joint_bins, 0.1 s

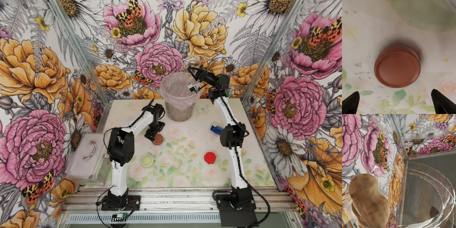R joints 10 148 150 41 -55 -119, 577 -76 450, 29 87 40, -92 14 36, 84. L joints -24 122 101 -69 2 -83, 374 133 75, 1 -4 -100, 86 -51 3, 95. Camera -109 30 909, 62 1 -78, -1 -100 -1

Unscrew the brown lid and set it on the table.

128 127 127 128 124 128 181 128 128 128 128 128 128 255
